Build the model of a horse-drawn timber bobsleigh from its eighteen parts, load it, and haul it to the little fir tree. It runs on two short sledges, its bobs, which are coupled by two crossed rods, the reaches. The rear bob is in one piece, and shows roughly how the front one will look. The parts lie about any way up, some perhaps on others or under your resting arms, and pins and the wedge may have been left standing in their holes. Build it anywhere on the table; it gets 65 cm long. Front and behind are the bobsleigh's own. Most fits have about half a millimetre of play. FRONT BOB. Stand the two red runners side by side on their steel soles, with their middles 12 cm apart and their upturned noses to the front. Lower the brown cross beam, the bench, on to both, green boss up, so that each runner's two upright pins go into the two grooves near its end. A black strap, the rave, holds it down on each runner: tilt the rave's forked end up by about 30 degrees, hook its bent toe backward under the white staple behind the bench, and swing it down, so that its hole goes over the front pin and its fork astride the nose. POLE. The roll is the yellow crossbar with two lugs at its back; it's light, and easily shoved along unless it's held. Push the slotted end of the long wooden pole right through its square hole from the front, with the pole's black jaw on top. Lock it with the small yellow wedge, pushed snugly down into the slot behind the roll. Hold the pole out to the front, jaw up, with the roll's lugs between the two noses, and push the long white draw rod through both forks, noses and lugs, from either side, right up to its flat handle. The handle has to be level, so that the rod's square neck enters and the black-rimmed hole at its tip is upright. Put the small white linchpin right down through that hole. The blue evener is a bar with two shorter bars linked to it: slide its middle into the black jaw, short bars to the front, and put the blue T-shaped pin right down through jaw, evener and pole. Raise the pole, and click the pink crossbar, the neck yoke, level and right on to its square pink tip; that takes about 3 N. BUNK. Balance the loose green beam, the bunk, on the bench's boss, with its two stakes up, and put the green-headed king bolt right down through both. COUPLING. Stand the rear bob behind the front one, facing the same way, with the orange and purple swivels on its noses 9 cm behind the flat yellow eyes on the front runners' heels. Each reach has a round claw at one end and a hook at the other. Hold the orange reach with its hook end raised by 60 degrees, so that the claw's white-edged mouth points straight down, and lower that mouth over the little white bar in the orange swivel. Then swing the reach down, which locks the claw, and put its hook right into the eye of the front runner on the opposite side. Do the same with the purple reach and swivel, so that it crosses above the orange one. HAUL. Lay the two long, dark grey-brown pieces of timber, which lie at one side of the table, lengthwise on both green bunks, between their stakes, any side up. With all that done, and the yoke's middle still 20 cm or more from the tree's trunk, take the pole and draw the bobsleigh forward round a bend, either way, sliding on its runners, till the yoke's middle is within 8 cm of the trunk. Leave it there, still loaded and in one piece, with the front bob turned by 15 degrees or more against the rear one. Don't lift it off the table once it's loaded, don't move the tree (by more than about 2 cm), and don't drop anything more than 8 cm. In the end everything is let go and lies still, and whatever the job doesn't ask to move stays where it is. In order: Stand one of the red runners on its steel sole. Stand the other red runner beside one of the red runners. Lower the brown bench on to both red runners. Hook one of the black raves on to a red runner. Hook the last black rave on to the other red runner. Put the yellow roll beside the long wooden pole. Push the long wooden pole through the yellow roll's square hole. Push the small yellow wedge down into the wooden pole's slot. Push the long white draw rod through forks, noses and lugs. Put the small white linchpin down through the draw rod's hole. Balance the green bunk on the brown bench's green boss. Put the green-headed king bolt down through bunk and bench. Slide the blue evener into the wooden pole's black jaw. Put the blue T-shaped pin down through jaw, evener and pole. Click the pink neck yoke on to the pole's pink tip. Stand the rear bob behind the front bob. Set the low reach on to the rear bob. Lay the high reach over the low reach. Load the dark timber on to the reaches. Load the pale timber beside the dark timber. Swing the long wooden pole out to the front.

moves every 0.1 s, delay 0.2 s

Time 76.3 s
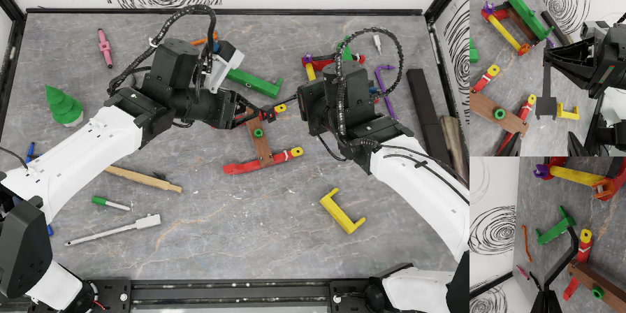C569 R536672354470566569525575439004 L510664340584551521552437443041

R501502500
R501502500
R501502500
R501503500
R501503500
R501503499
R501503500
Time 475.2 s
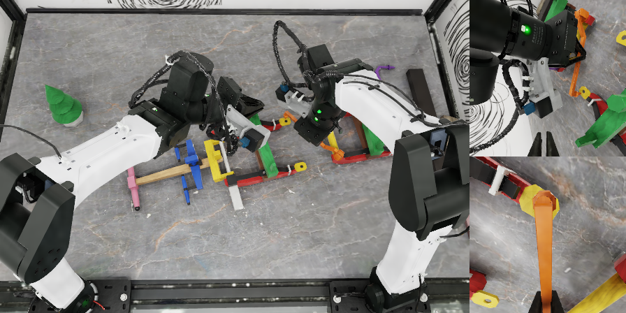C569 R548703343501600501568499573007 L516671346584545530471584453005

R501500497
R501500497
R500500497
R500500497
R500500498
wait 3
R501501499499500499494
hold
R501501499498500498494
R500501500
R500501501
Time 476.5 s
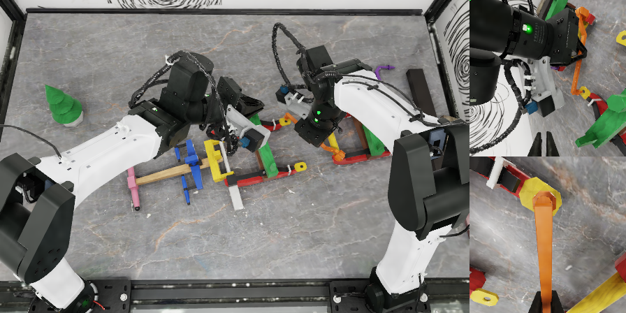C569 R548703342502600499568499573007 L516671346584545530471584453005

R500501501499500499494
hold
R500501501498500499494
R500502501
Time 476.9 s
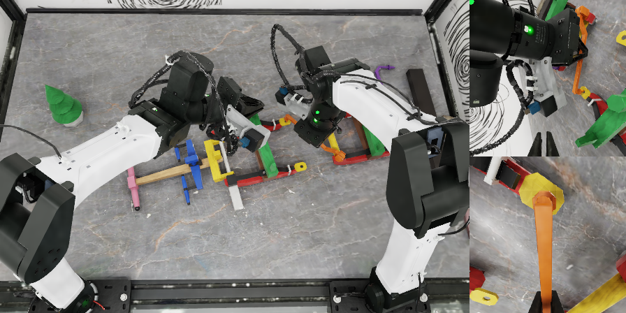C569 R548704341504600498568499574007 L516671346584545530471584453005

R500502501498500498494
hold
R500502500498500498494
R500502500498500498494
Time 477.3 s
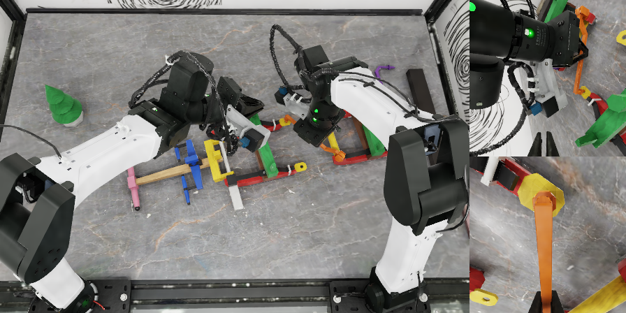C569 R548704341505600496568500574007 L516671346584545530471584453005

R501502500498501497494
R501502500498501497494
R500502500498501498494
R500502500498501498494
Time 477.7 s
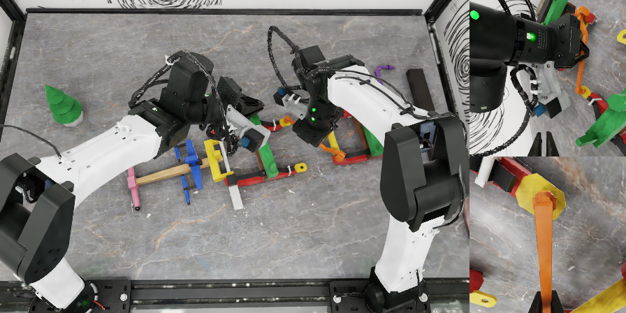C569 R548705341507600494567500574007 L516671346584545530471584453005

hold
hold
hold
hold
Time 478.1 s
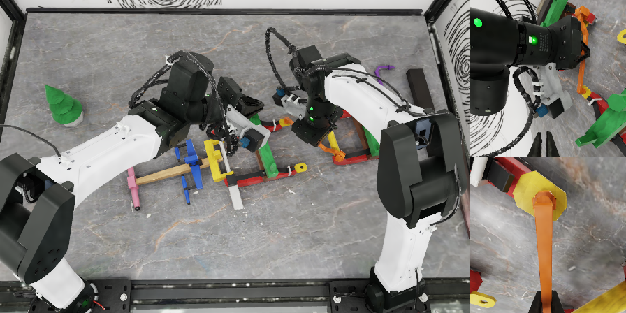C569 R549705341509599492567500574007 L516671346584545530471584453005

R499500501500500500514
R499500501500500500514
R500500501501500500512
hold
R500498502
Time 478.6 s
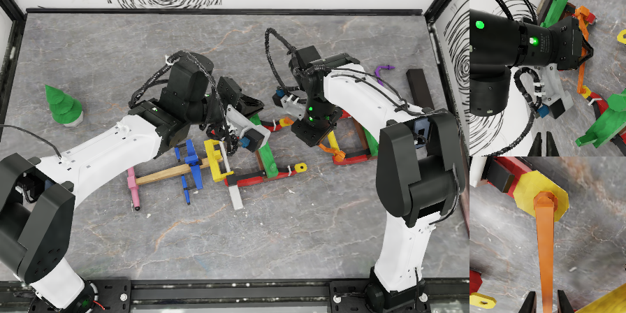C569 R548706341509599491567501574019 L516671346584545530471584453005

R500498502
R500498502
R500498502
R500487498500500500500
R500475495498500500500
R501461500499502500500
R501450507501503502500
R516449526506511503500
R530452542509517505500
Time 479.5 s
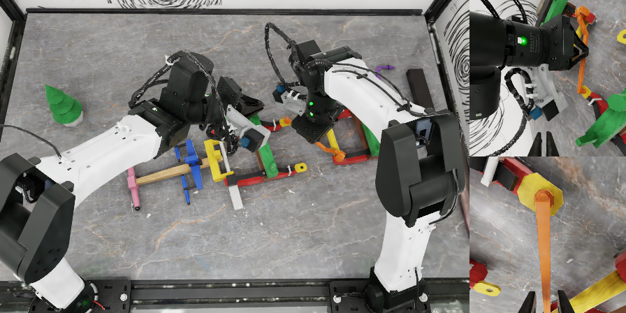C569 R548700342509599491568500574019 L516671346584545530471584453005

R549461553512523506508
R558473557512526506508
R556494549509523506506
R550506544508520506500
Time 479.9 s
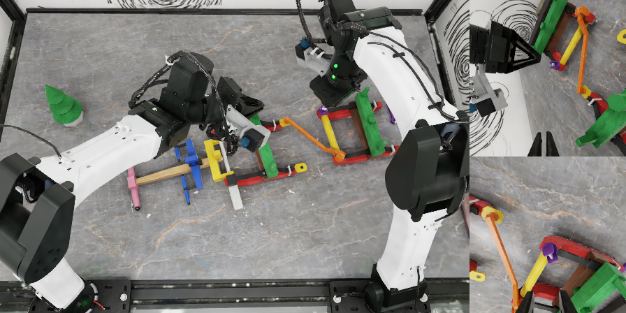C569 R558683358504600506579493560025 L516671346584545530471584453005

R545515539509517506500
R543518540511516505500
R546521541513516505500
R549524541514516504500
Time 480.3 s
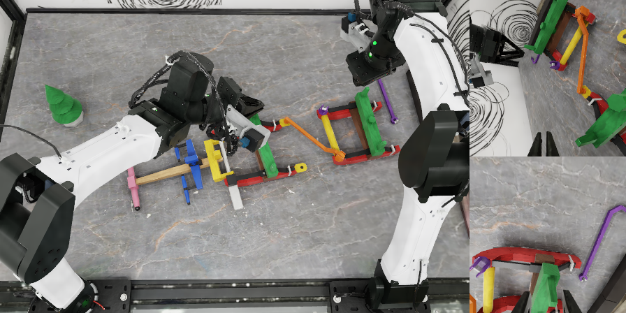C569 R576684370503599512591492541028 L516671346584545530471584453005

R548528536513515504500
R546533531511514503500
R529535523507509503500
R515535519504504503500
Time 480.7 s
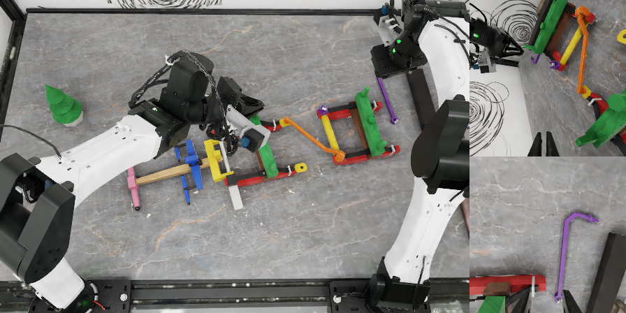C569 R591691379504598522597490524028 L516671346584545530471584453005

R504524514503501503500
R500514511503500502500
R499506508503500502500
R499504507503500502500
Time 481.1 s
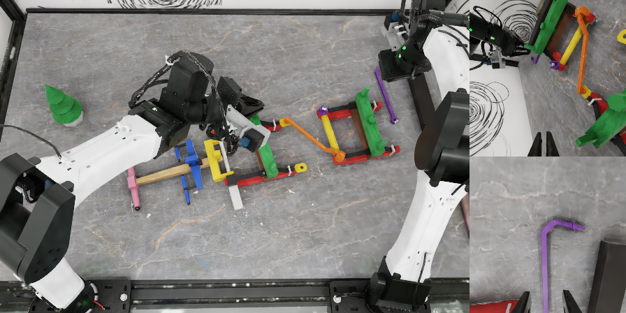C569 R597699383505597523598491518028 L516671346584545530471584453005

R499505505503500502500
R499505505502500502500
R499504504
R500501504
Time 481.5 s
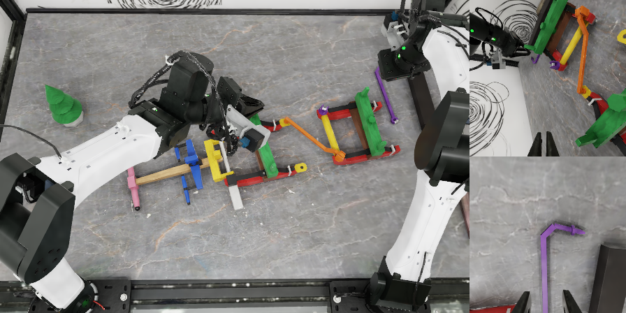C569 R597700384505597524598491518028 L516671346584545530471584453005

R500502503
R500502502
hold
hold
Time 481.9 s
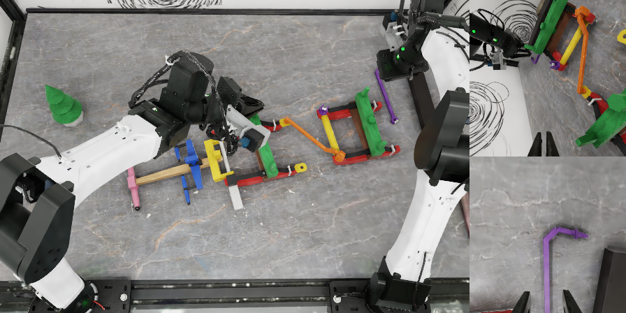C569 R597701384503597525598492518028 L516671346584545530471584453005

hold
hold
hold
hold
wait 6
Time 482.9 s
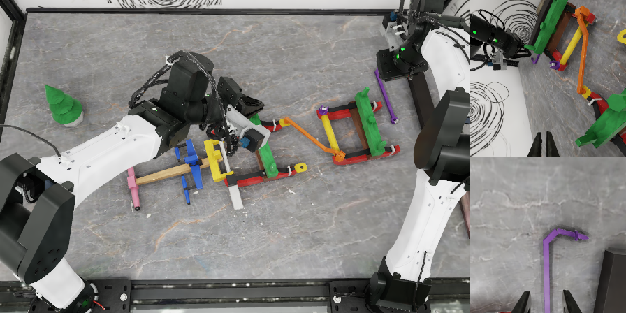C569 R597701385503597526598492518028 L516671346584545530471584453005

R499507503
R497515508501500500500
R498523509
R499527509
R499523507
R499520504
R498514501
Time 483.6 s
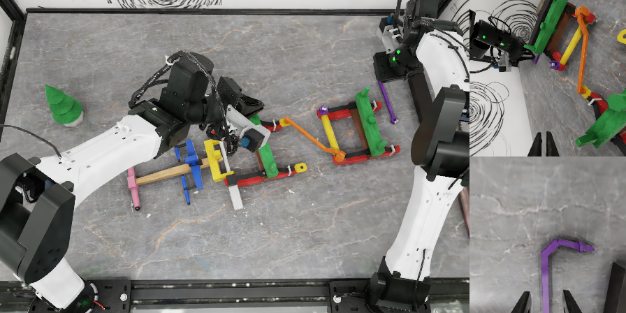C569 R597707387503597526598492517028 L516671346584545530471584453005

R498511499
R498508498499500500493
R497508497498500500493
R497508496498500500495
